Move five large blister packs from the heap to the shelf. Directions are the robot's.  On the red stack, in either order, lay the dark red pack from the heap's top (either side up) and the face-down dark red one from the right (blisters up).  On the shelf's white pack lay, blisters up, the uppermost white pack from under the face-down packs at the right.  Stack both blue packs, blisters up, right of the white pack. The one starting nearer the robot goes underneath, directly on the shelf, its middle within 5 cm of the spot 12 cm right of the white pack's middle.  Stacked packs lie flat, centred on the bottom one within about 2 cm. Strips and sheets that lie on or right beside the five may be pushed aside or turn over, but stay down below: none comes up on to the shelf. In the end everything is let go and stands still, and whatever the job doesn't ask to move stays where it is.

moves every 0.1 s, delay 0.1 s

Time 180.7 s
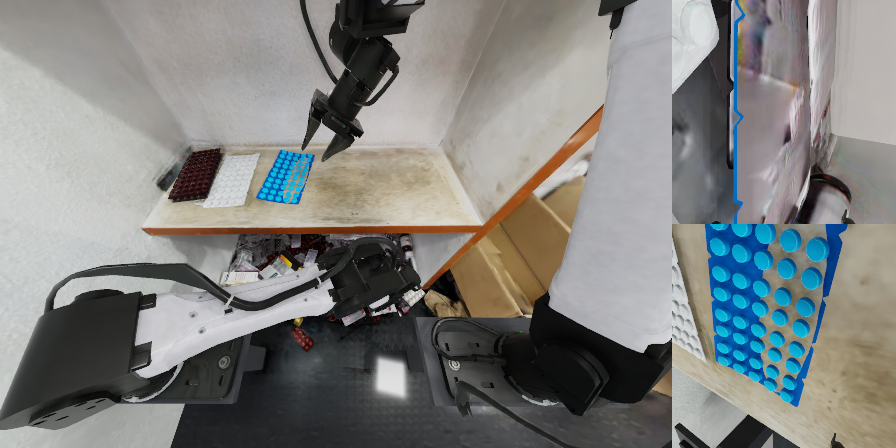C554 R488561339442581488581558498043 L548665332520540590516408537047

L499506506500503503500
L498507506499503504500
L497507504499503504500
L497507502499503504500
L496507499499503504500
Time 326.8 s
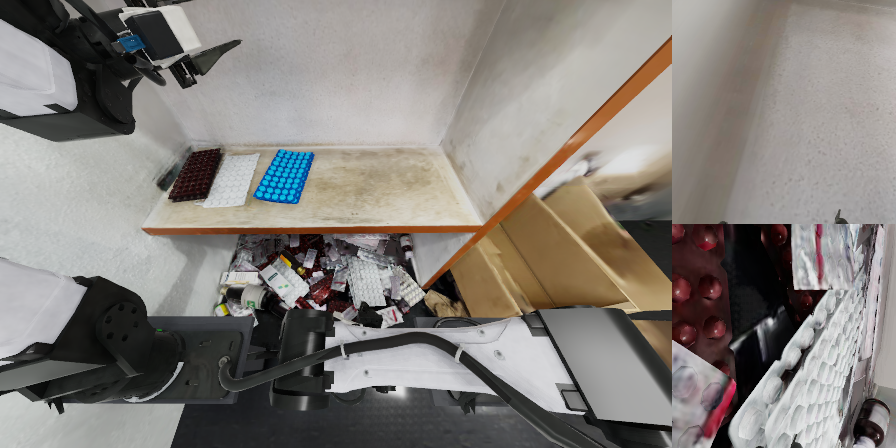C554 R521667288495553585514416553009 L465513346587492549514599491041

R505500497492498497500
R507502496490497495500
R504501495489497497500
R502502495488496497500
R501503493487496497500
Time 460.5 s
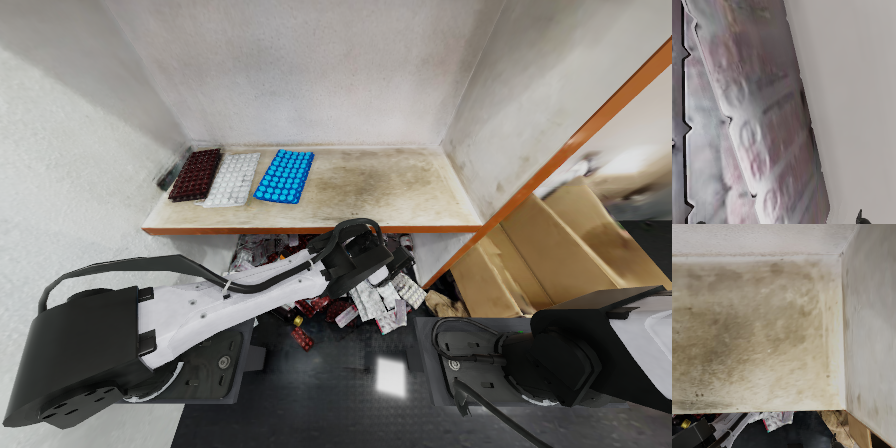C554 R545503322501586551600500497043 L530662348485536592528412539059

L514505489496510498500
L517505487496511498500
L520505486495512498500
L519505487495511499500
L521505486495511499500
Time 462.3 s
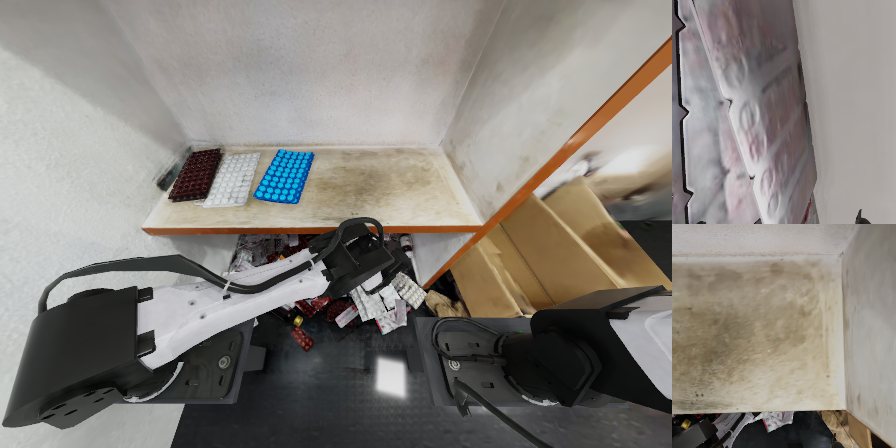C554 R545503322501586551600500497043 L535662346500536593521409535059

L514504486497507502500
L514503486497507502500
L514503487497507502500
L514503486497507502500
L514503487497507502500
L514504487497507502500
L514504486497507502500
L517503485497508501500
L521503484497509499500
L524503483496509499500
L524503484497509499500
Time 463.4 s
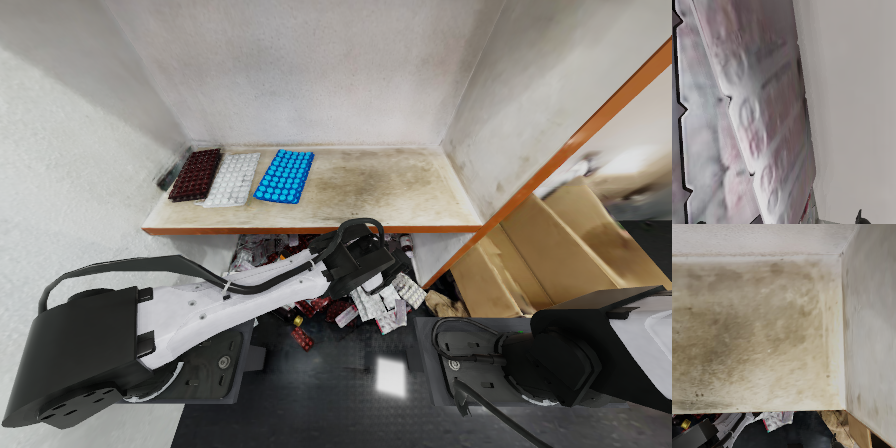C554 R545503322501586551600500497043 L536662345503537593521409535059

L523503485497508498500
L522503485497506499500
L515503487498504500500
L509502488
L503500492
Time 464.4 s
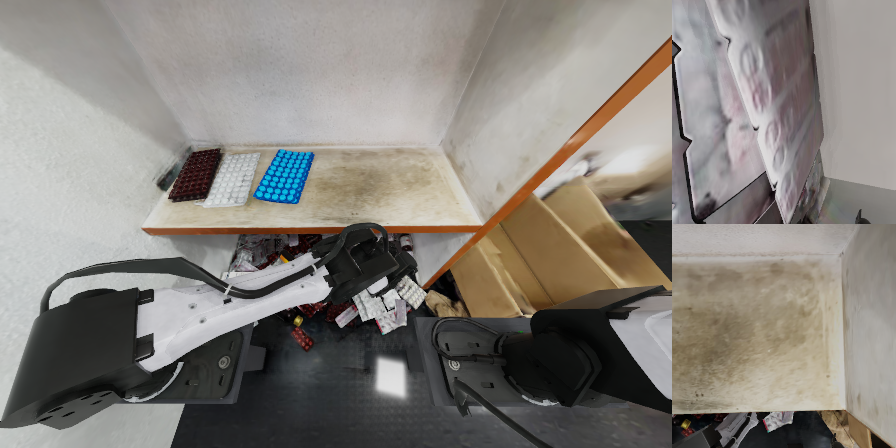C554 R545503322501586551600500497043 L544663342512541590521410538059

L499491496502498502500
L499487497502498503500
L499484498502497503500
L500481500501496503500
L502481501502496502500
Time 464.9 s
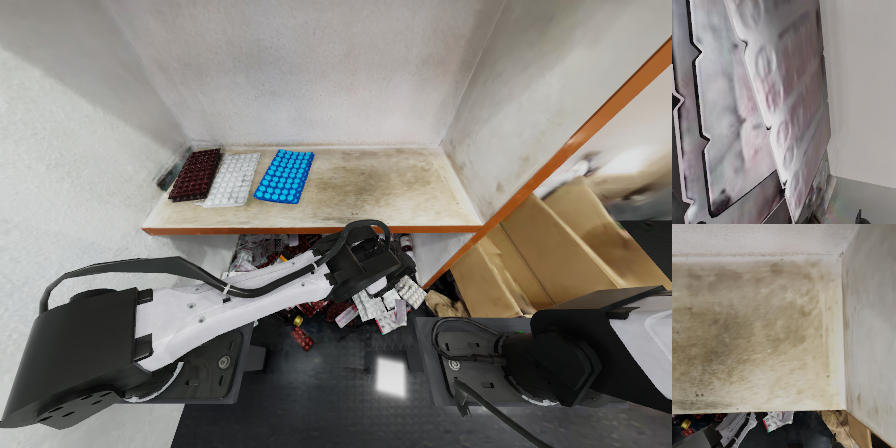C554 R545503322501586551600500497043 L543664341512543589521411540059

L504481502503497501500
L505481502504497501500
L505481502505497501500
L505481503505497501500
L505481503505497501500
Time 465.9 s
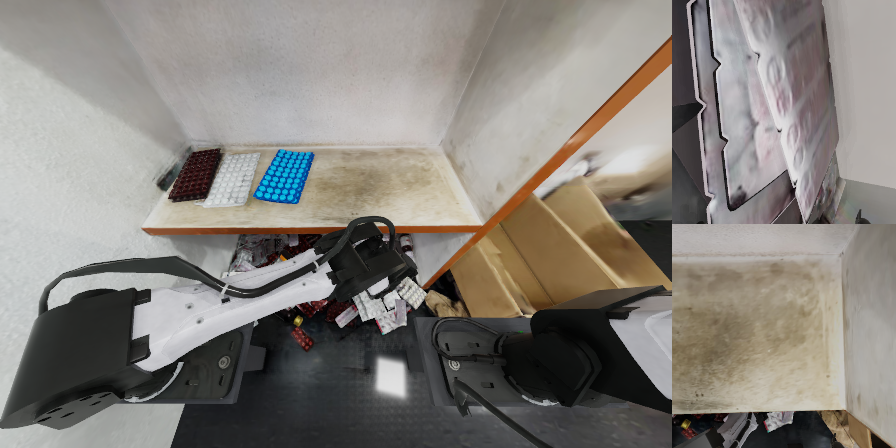C554 R545503322501586551600500497043 L541663339509544589524412541059

L506489505502499498500
L502496503
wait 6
L499502500
L499502500
L499502500
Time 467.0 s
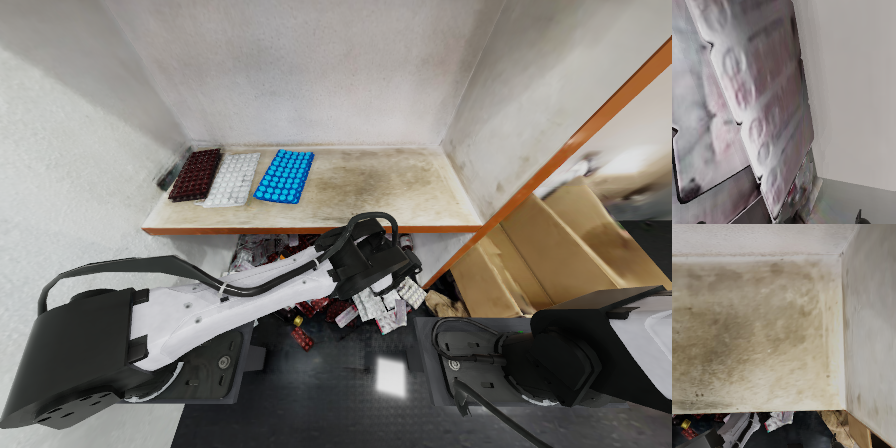C554 R545503322501586551600500497043 L543659341509542590522411539059

L500502499
L497502504500499501500
L494502509500497502500
L492502512500495503500
L487504514500493505500
L483506515500492505500
L480510514501491506500
L477515512500491507500
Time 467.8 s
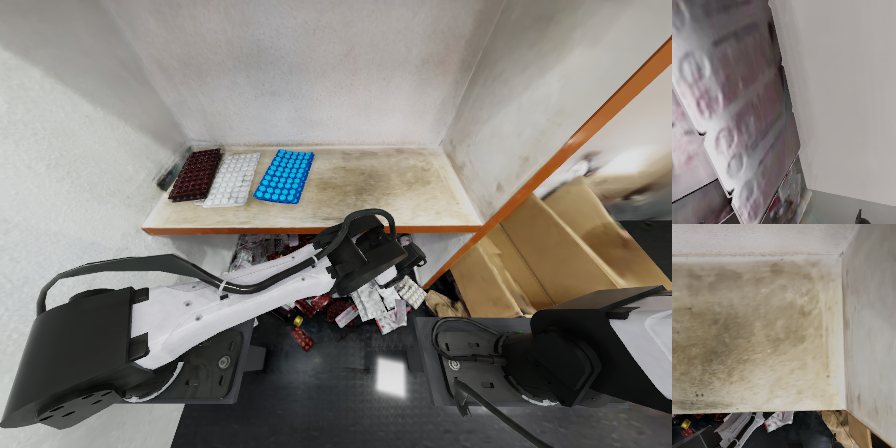C554 R545503322501586551600500497043 L545657346504542591523411540059

L474519510500490508500
L477516506500492505500
L482512502501494502500
L485513499500496502500
L486516498500496502500
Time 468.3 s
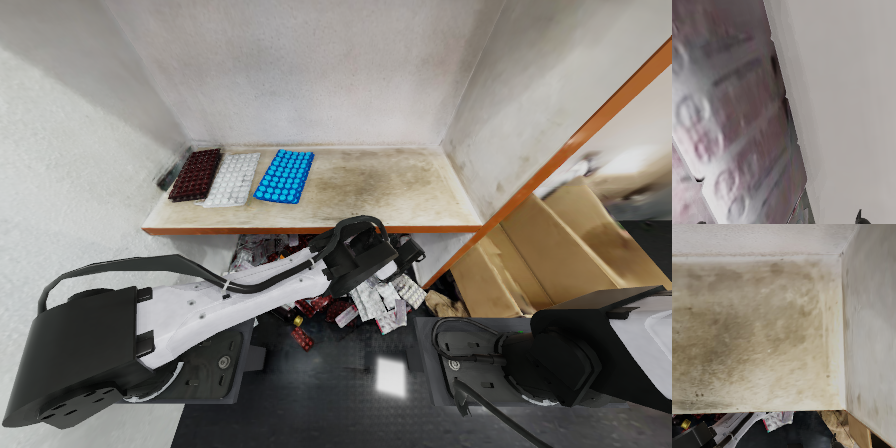C554 R545503322501586551600500497043 L542658350496542591526413541059

L485519497499497502500
L485521495497498503500
L486521494496499504500
L488519494495500503500
L489517494496500502500
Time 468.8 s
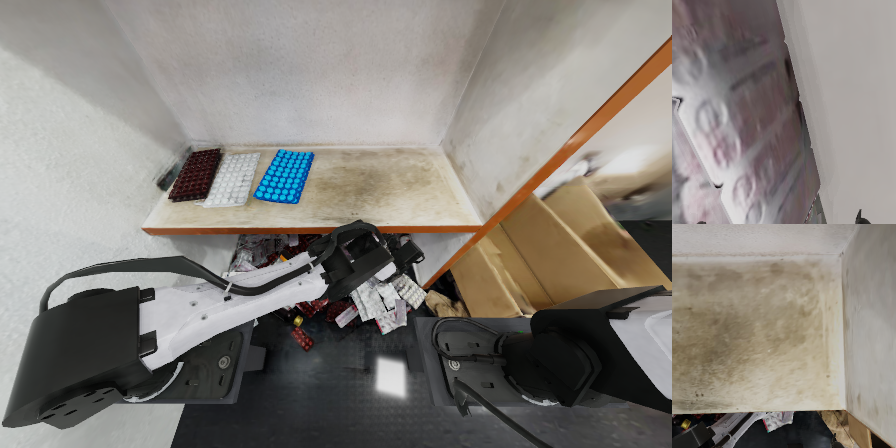C554 R545503322501586551600500497043 L541661349495543590528414543059

L489516495496500501500
L489515495497500502500
L488515495497499502500
L487514492497500502500
L487514489
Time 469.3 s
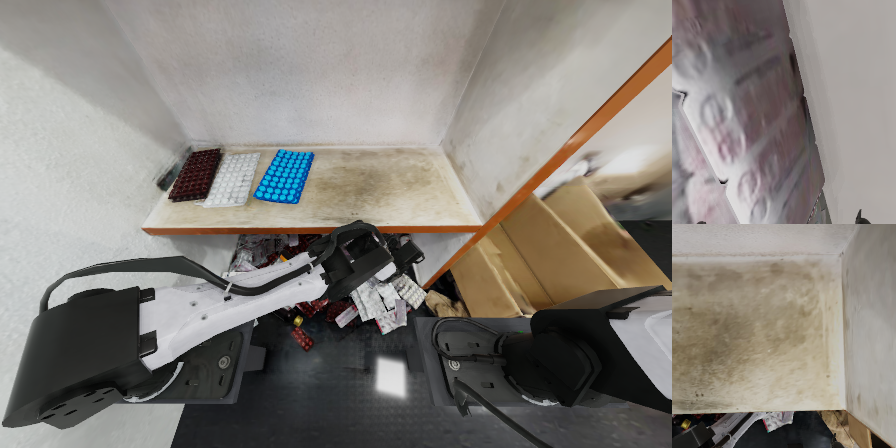C554 R545503322501586551600500497043 L541662349496544590528415544059

L488512487498501501500
L490512485497502501500
L490511484497502502500
L491511483496502502500
L493511481496503502500
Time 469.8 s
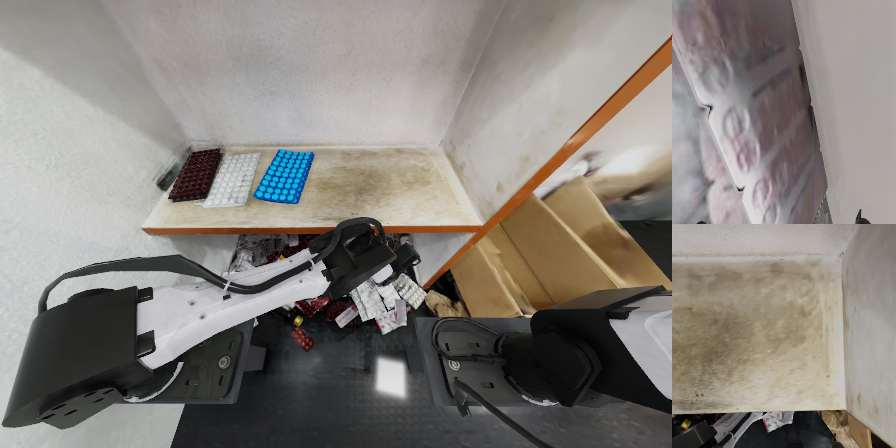C554 R545503322501586551600500497043 L539662347496543590526414543059

L495511481497504501500
L497511483497504501500
L497510483496504502500
L498510482496504502500
L498510483496504502500
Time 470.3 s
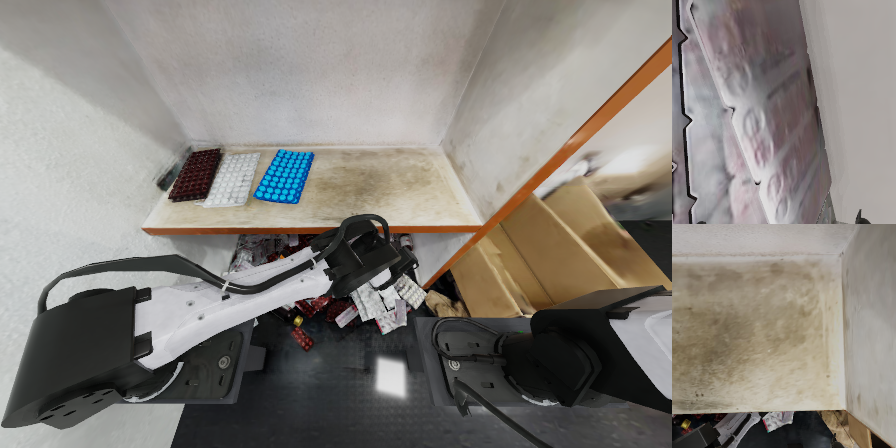C554 R545503322501586551600500497043 L537662344497543590526413542059

L499510486496503502500
L499509488496503501500
L499509489496503501500
L499509489496503501500
L500508491497503501500
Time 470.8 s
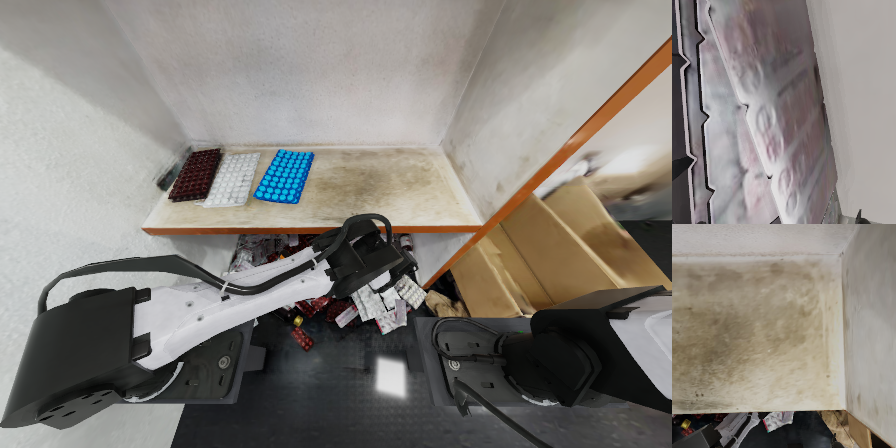C554 R545503322501586551600500497043 L537663342498544590527414543059

L502504494
L502501497
hold
hold
L500493500502499499500
L500487500504498498500
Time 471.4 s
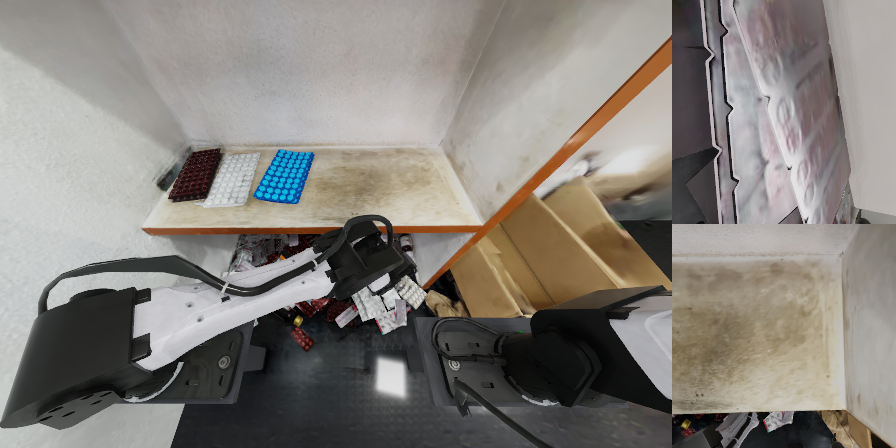C554 R545503322501586551600500497043 L537665340500546589529415544059

L501484507504497498500
L503481515505495498500
L504481523505493499500
L506481528505492499500
L506483532506492498500
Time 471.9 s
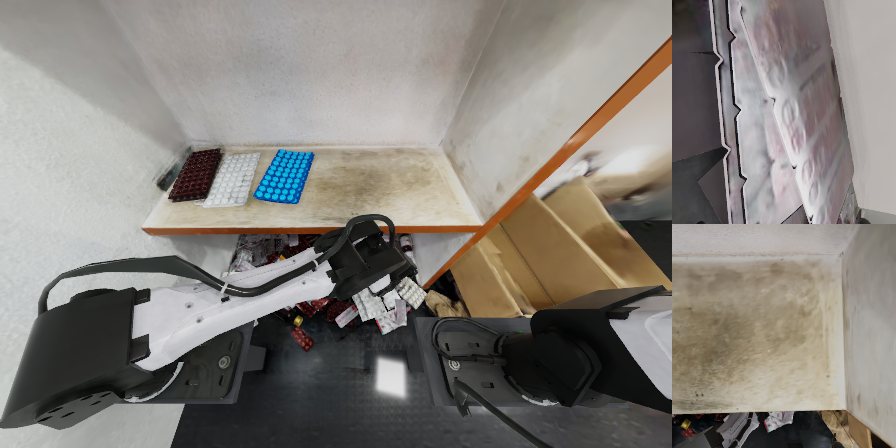C554 R545503322501586551600500497043 L537664340499546589530416544059

L497491533506492499500
L488500523504493501500
L481508512503494504500
L482510506502496504500
L486509507503496503500
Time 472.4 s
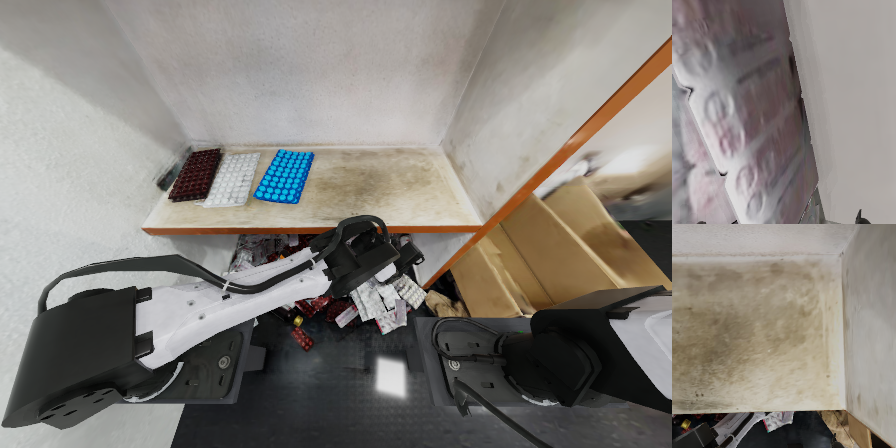C554 R545503322501586551600500497043 L541661347497544590525413543059

L489509507502497503500
L489509506501498503500
L488510503498499504500
L487514501496500505500
L488515500495501505500
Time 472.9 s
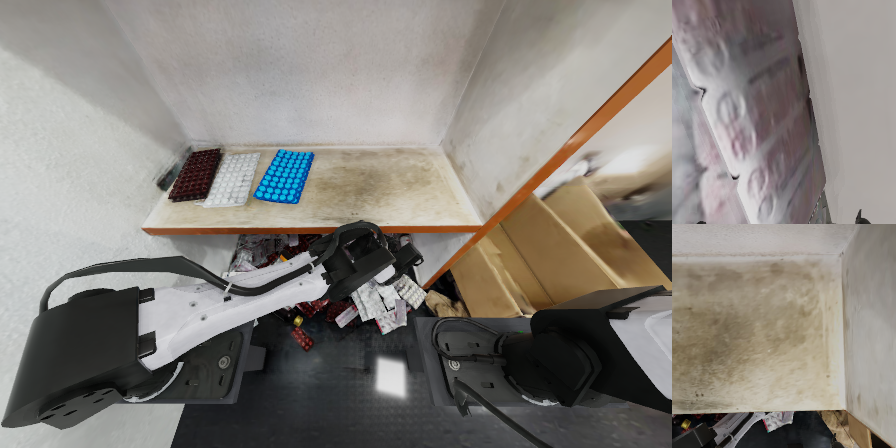C554 R545503322501586551600500497043 L541662348496544590525414543059

L489518498493502505500
L488517498494502505500
L488516498495502504500
L488517498495502504500
L488517498495502504500
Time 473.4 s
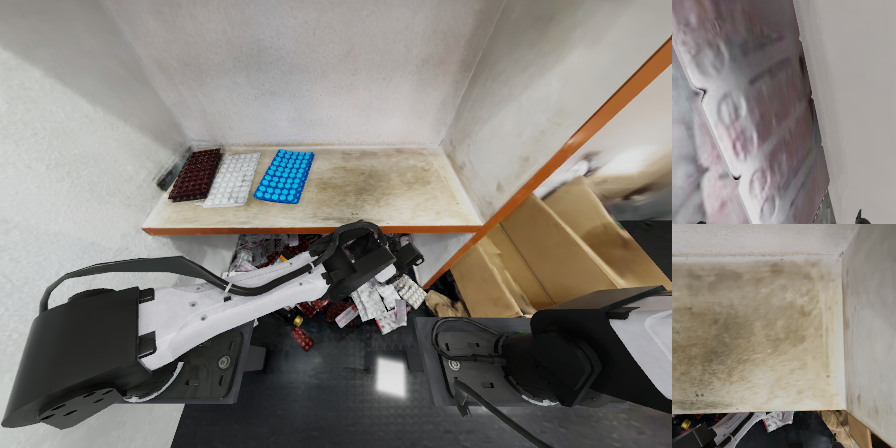C554 R545503322501586551600500497043 L541662347495545589527415544059

L489516495495502504500
L489517491495503503500
L490516487495504503500
L491516485495504503500
L492516484495504503500
L493516484496504503500
L494516483496504502500
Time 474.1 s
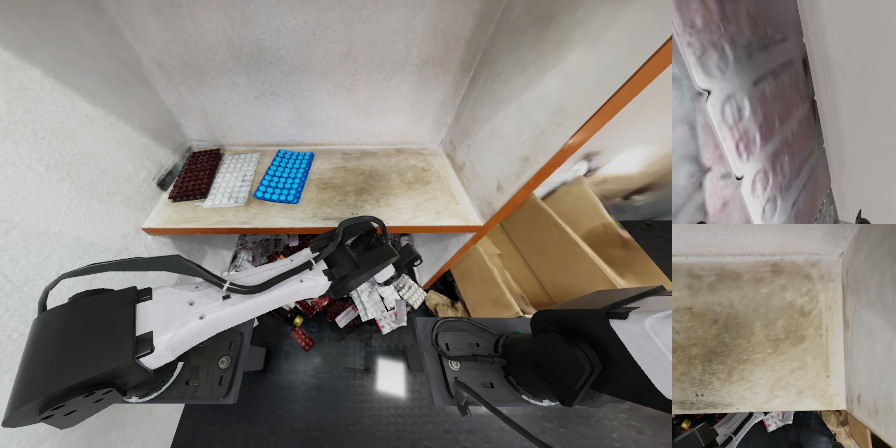C554 R545503322501586551600500497043 L540662346497546589527415545059

L495516482496504502500
L496516481496505503500
L497516482496505502500
L496515484496504502500
L496515486496504503500
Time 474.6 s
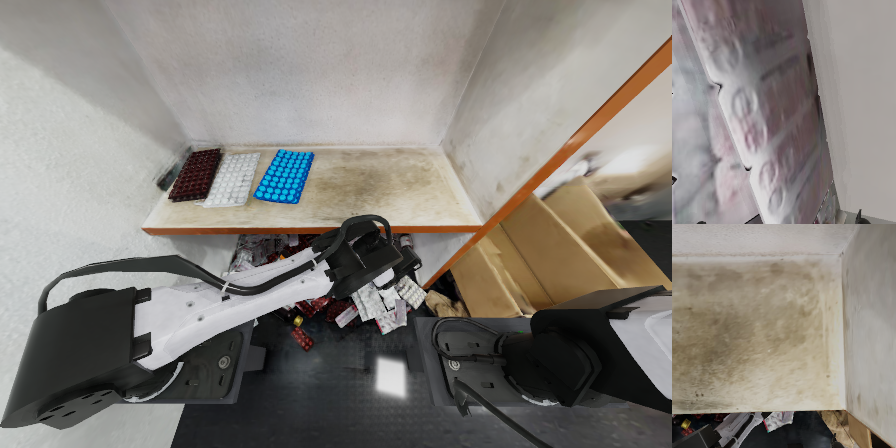C554 R545503322501586551600500497043 L540662344499546589527414544059

L496515488496503503500
L496515489496503502500
L496515490496503502500
L496515490496503502500
L496514490496503502500
L496514491496503502500
L495514492497503502500
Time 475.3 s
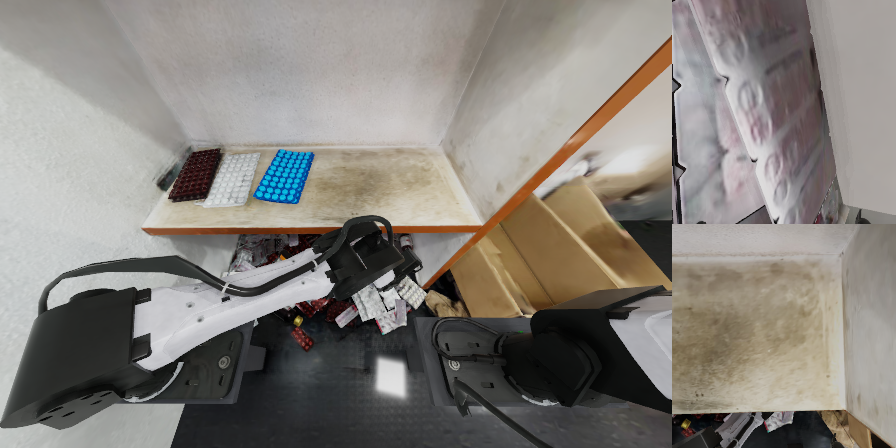C554 R545503322501586551600500497043 L540663342499546589528415544059

L495513492497502502500
L495513492496502502500
L493513494497502502500
L491512497498501502500
L490511497498500502500
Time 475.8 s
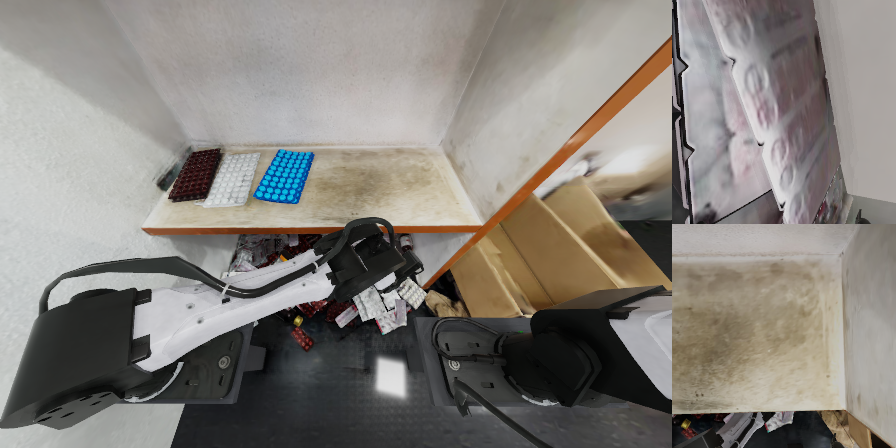C554 R545503322501586551600500497043 L541663341502547588529415544059

L490511498498500502500
L490511498498500502500
L490511498498500502500
L490511498498500502500
L490511498498500502500
L492504498501499500500
L494498499504498498500
L493492503505496499500
L492487508506495500500
L490485516505493501500
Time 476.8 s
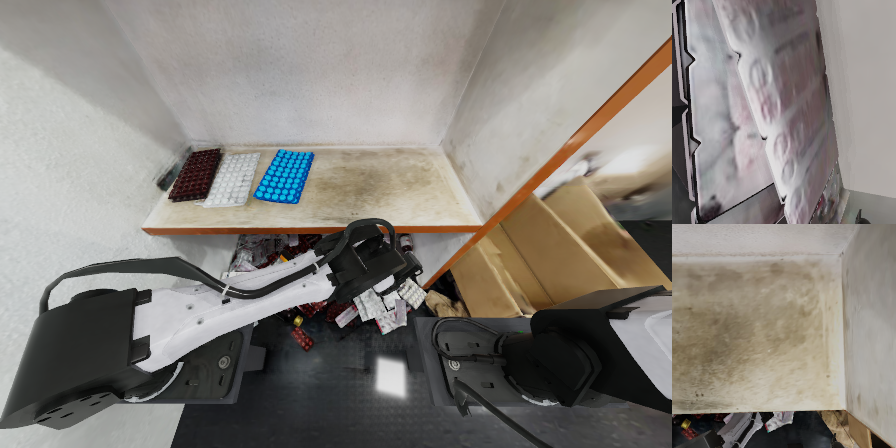C554 R545503322501586551600500497043 L541663340503546589527414543059

L489485522505491502500
L491486527505490502500
L491489533506489502500
L490489531507490499500
L489489523507491499500
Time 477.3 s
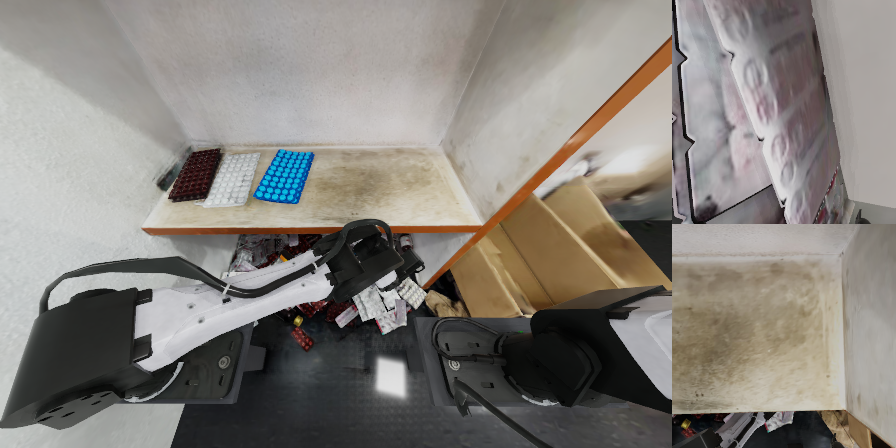C554 R545503322501586551600500497043 L541663343499547588529415545059

L488493516506493500500
L489497515506493500500
L487501513505493500500
L485502512505494501500
L482505509503495501500
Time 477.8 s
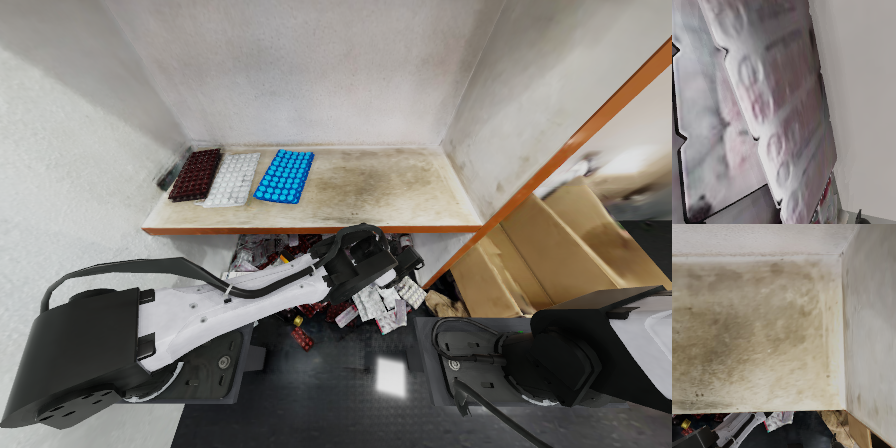C554 R545503322501586551600500497043 L542664345498545589527414544059

L480509507502495501500
L477512505501496502500
L475514503500496503500
L474514503500496503500
L474514504500496504500
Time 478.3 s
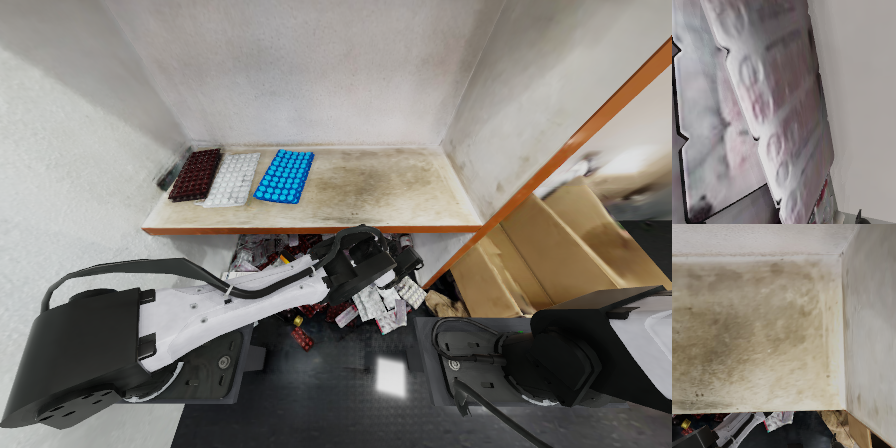C554 R545503322501586551600500497043 L542664345498543590526413542059

L475513504499496504500
L475513504499496504500
L477513501499497504500
L480513498499498503500
L482512495499499502500
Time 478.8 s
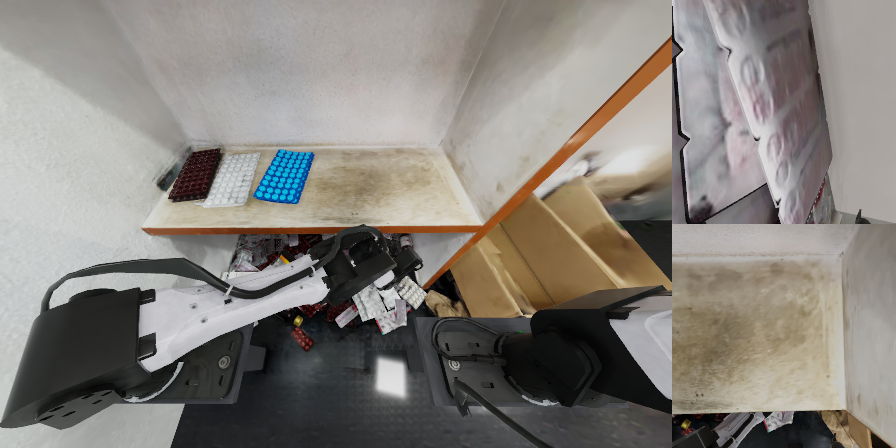C554 R545503322501586551600500497043 L542663345499543590525412542059

L485511493499500502500
L487512491499501502500
L489511490498502502500
L490511491498501503500
L492511490498502503500
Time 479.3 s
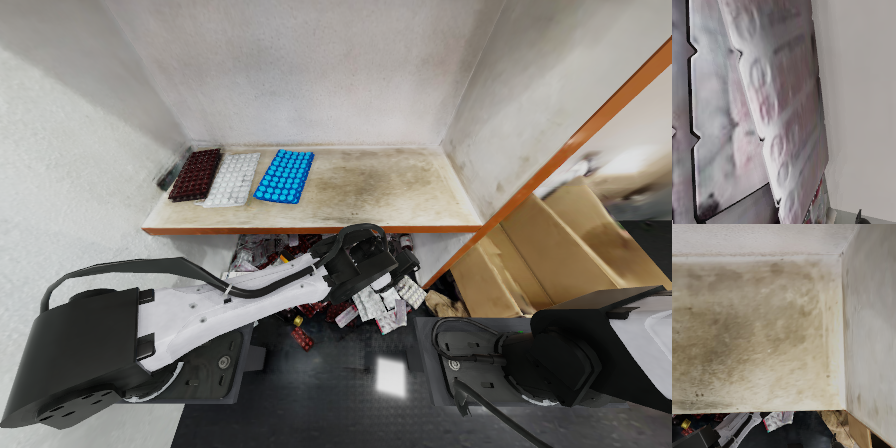C554 R545503322501586551600500497043 L540663344501541591522411540059

L495511489498503502500
L495511488498503503500
L497511488498504503500
L499511486498504502500
L499511487497505502500
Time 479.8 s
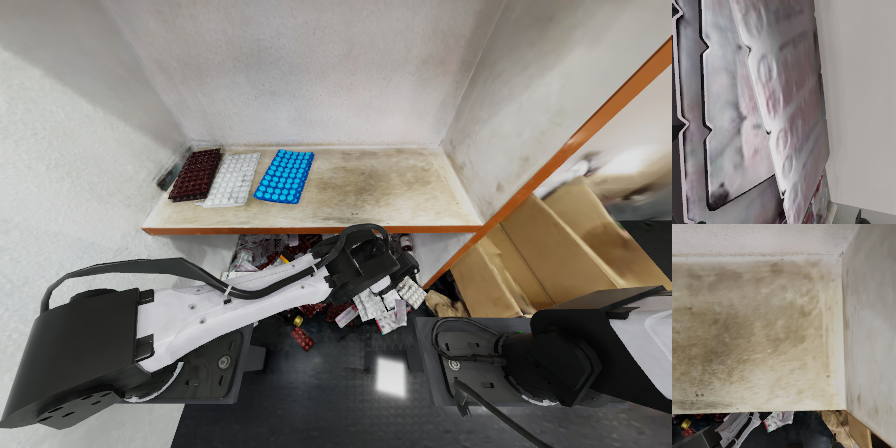C554 R545503322501586551600500497043 L540663342502541591522411539059

L498511489497504502500
L498511491497504503500
L498510493497503503500
L498510493497503503500
L497511493497503503500
L497511493497503503500
L496511492497503503500
L496512492497503503500
L497511493497503503500
L497511493497503503500
L497511493497503503500
L496511493497503503500
L496512492497503503500
L498508495498503502500
L500504497499502501500
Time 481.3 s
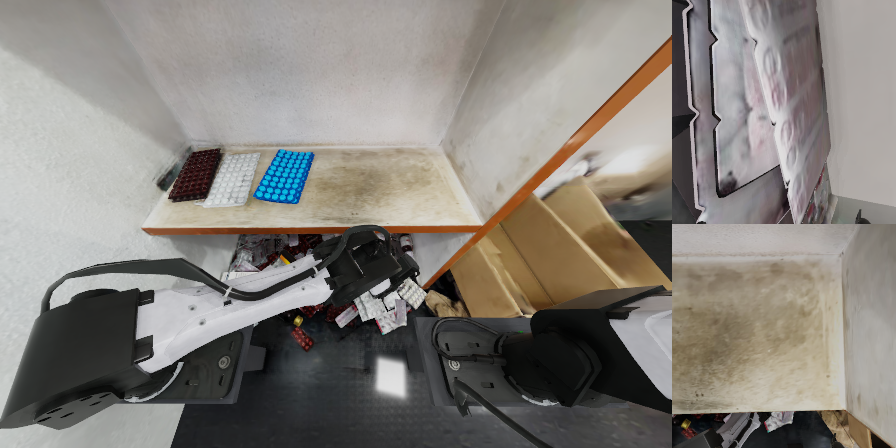C554 R545503322501586551600500497043 L541664341504540591522410539059

L501501499
L502497500500501501500
L502493501
L502489501
L502484502500499501500
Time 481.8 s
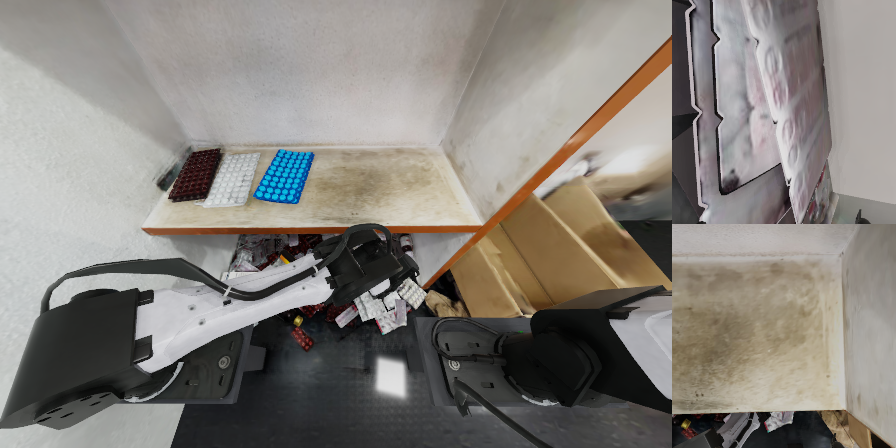C554 R545503322501586551600500497043 L540664340504542591523411540059

L502479504
L505477508503497499500
L508477510505496497500
L503476517507493498500
L498476522508490500500
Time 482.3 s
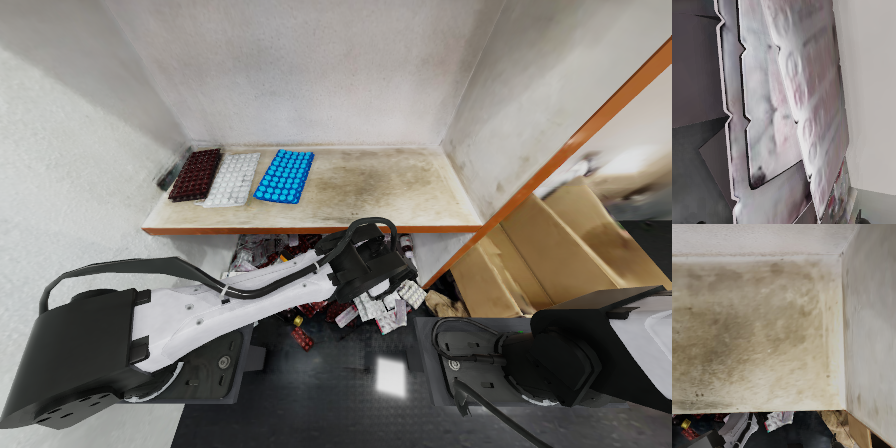C554 R545503322501586551600500497043 L539665338505546589527414543059

L493476528509487502500
L489477532510486503500
L485480535511484504500
L479484536512483506500
L483482529512485503500
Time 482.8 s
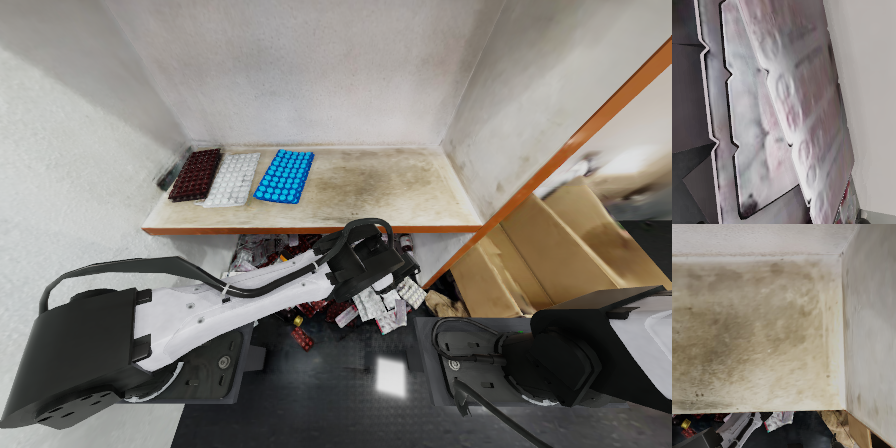C554 R545503322501586551600500497043 L537665342496546589532417545059

L486482522511488501500
L489485518510490500500
L491488518509491499500
L491491517507492499500
L492493515505494499500
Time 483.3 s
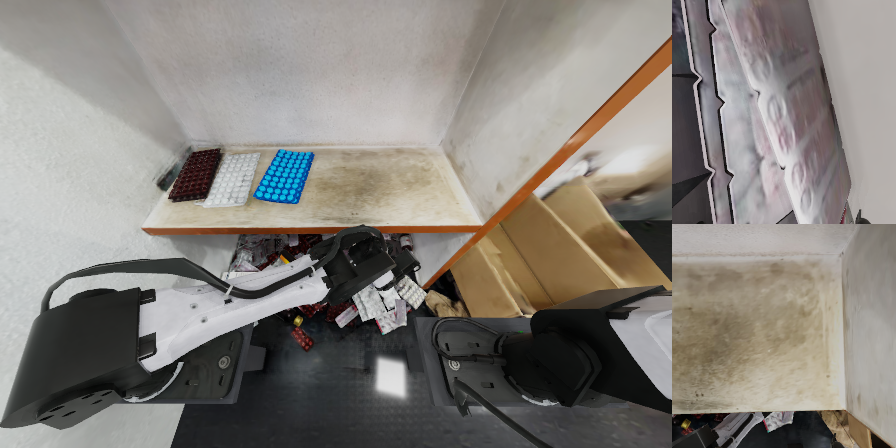C554 R545503322501586551600500497043 L536665344489542590533416543059

L492496513503495499500
L492498511501497499500
L492498511501497499500
L491498511501496499500
L495498509502498498500
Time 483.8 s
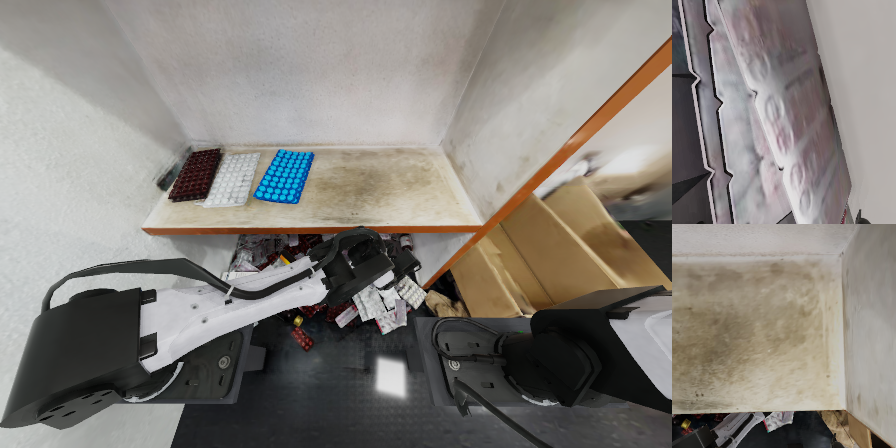C554 R545503322501586551600500497043 L536665345489542590533416543059

L500498507502500496500
L503498505502501496500
L506498503501503495500
L509498501501504495500
L510499500500505495500
L514498498498506495500
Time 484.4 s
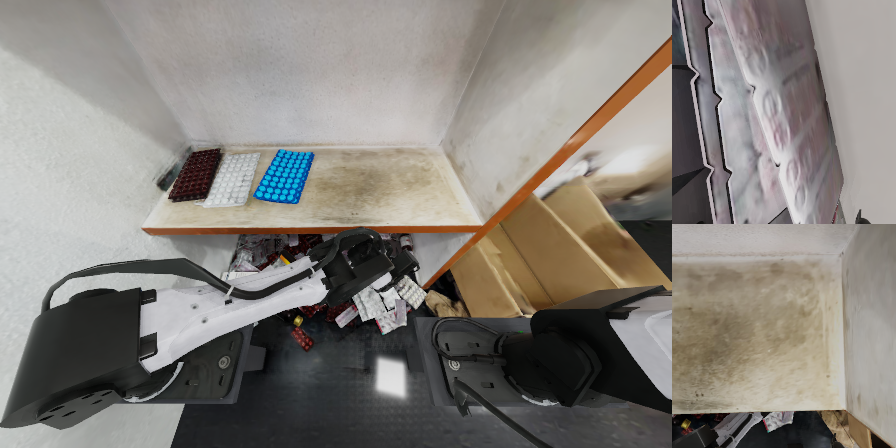C554 R545503322501586551600500497043 L537664345492540592530413540059

L518498496498507494500
L521498495497508494500
L524498493497510493500
L526499492496510493500
L528499491496511494500
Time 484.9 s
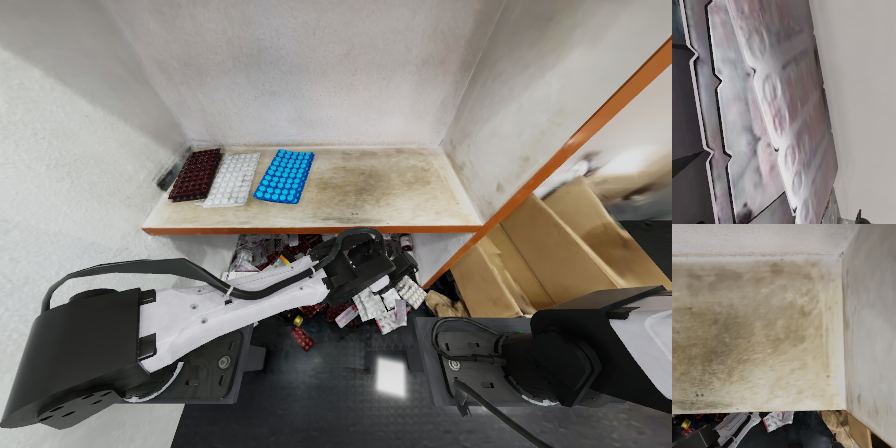C554 R545503322501586551600500497043 L538664344498539592527412538059

L524498493496509495500
L523498493496509495500
L522498494496508496500
L522499494496508496500
L523498494497508495500
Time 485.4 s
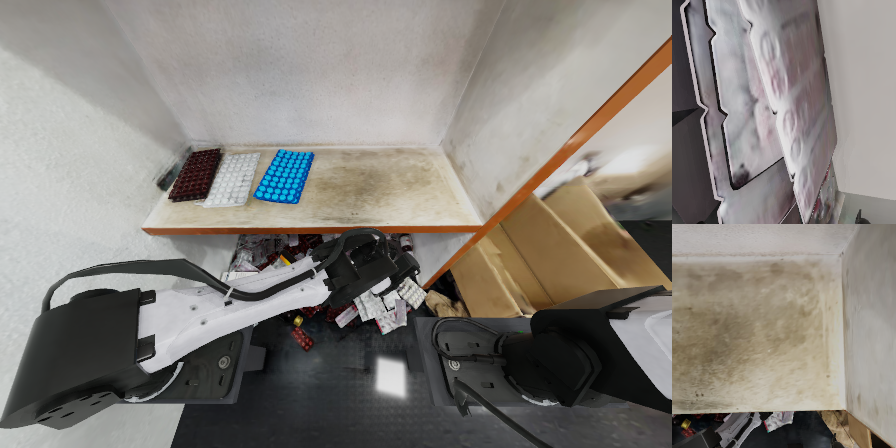C554 R545503322501586551600500497043 L542664342505541591526412539059

L523497494497508495500
L524498493497509495500
L521498494497508496500
L518498495497506497500
L515498497497505497500
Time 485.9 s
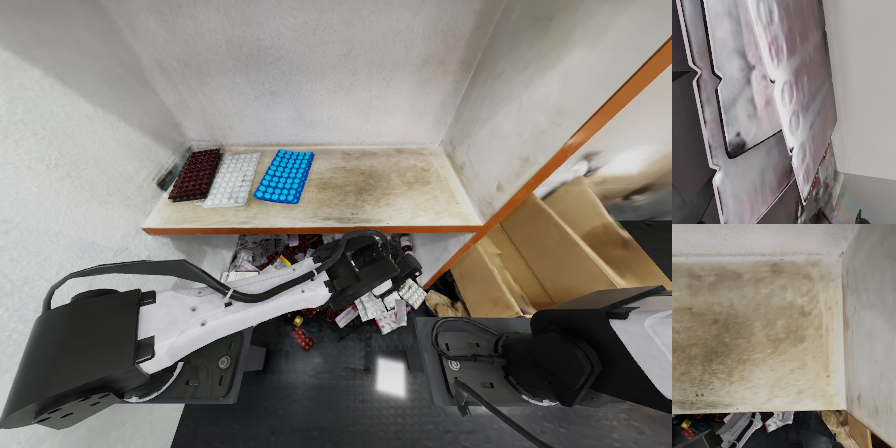C554 R545503322501586551600500497043 L546664341510542590526412539059

L514497498498505497500
L514497497498505497500
L513498498498504497500
L512498497498504498500
L513497498498504497500
L513497498498504497500
L513497498498504497500
L513497498499504497500
L512497498499504497500
L512497498498504497500
L512498497498504498500
L512498497498504498500
L512497498499504497500
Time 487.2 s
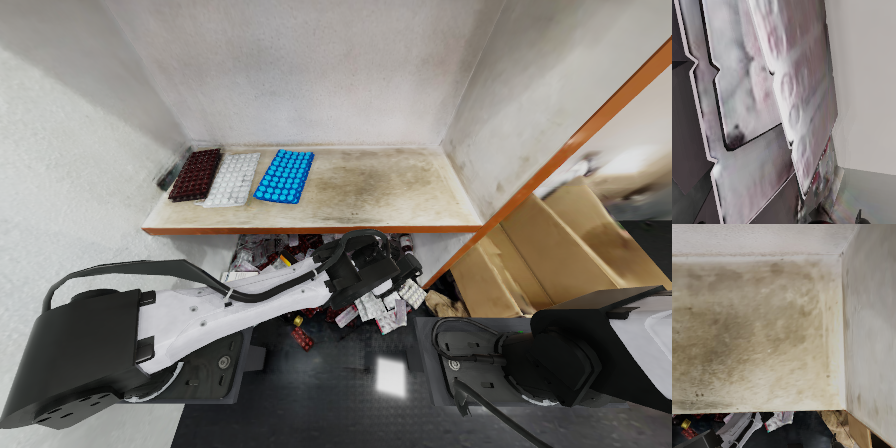C554 R545503322501586551600500497043 L546664340511543590526412539059

L507497495500503498500
L501499492501502499500
L498498492502501500500
L497495494502501499500
L496490496503501498500
L496487497503500497500
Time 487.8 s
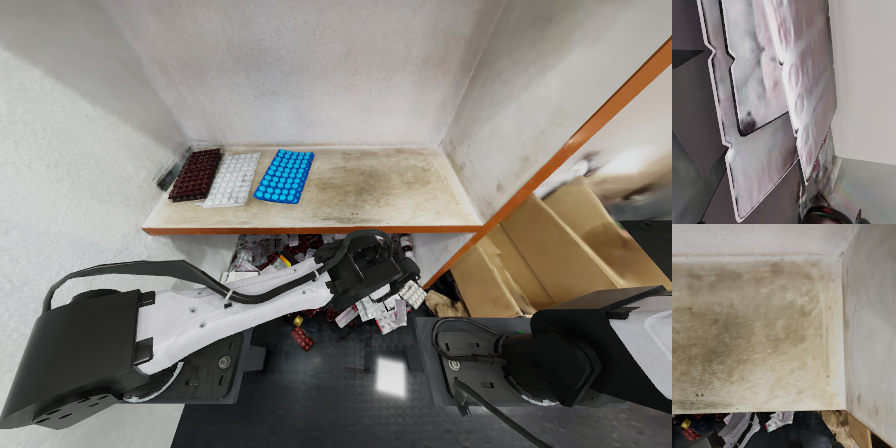C554 R545503322501586551600500497043 L546664337515542590523410538059

L496484500504500497500
L500484503504499498500
L503485506503498499500
L505485508503498499500
L506484509504498498500
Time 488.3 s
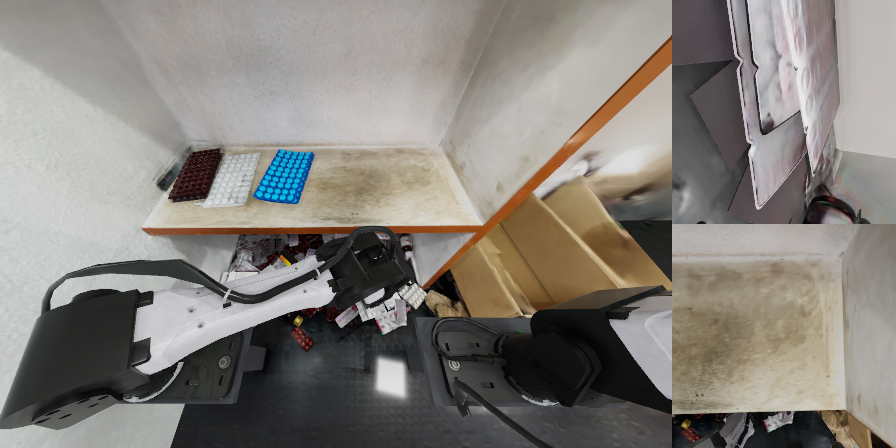C554 R545503322501586551600500497043 L543664335518541589522410537059

L506484509504497499500
L505484509504497499500
L506485509503498498500
L506485508503498498500
L506485508503497498500
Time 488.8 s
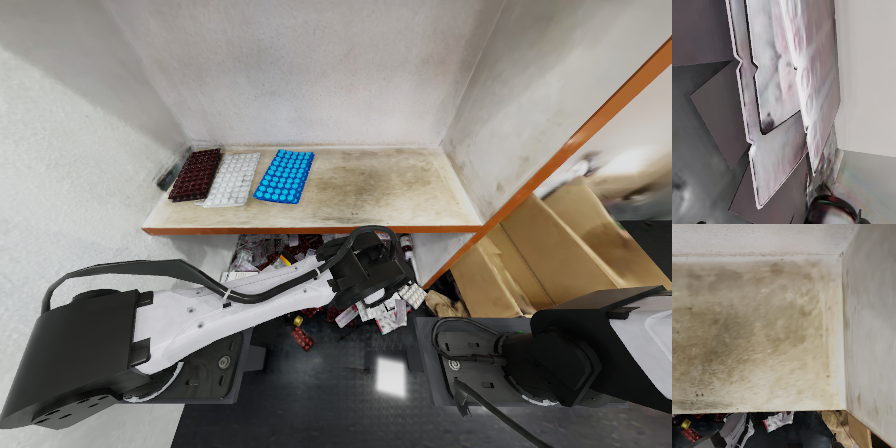C554 R545503322501586551600500497043 L543664334519542589523410537059

L506486508503497498500
L505487508503497497500
L504490506503498498500
L502494505502498498500
L502495503
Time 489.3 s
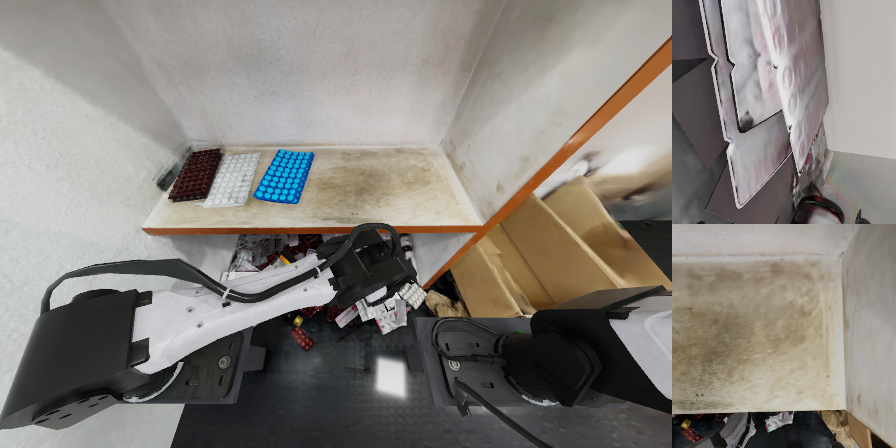C554 R545503322501586551600500497043 L544662336517540590523409536059

L503496503
L503497502
L502498501
hold
hold
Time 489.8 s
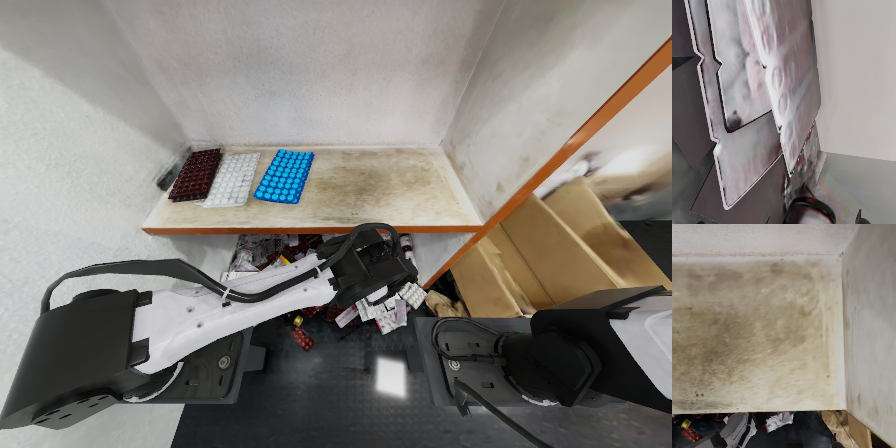C554 R545503322501586551600500497043 L545661336517539591521409535059

hold
hold
L498500502500502497521
L496500504501503494521
L493504503500504496510
L489514502498503501500
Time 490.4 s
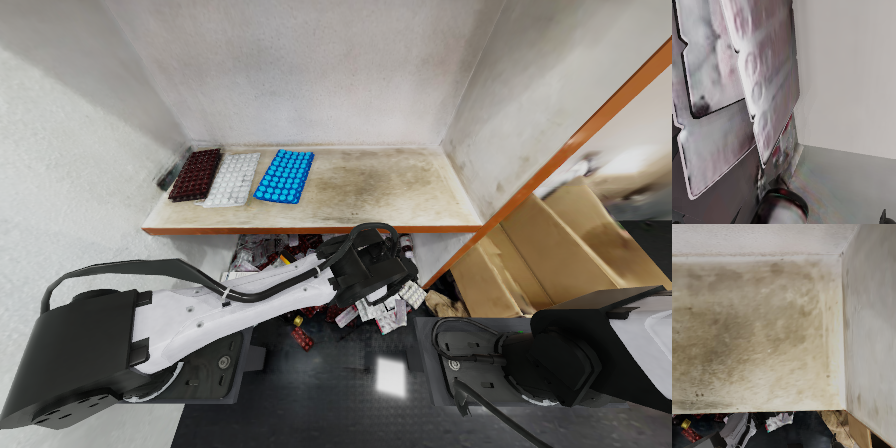C554 R545503322501586551600500497043 L547657338521534592513406531079

L488521500497503503500
L490523498497502503500
L489523496497502504500
L484527493497502506500
L481530492496502507500
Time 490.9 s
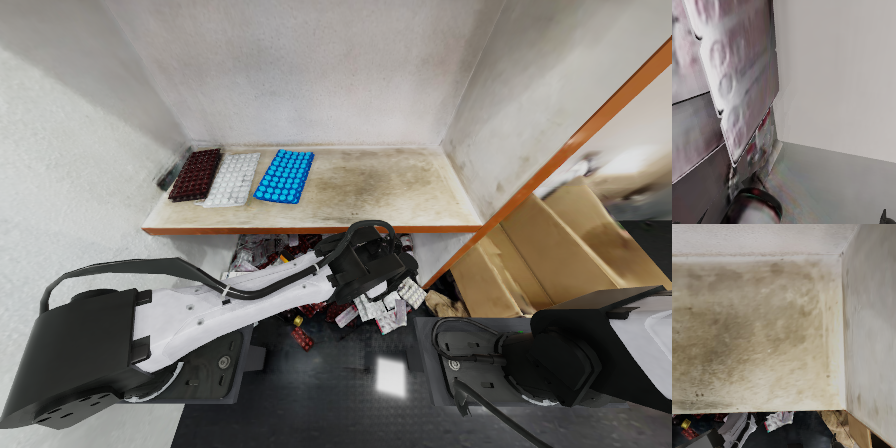C554 R545503322501586551600500497043 L549655340523531592509405530079

L481530492496502507500
L482528492496502507500
L482527492496502506500
L484524493497502506500
L490515495498501504500
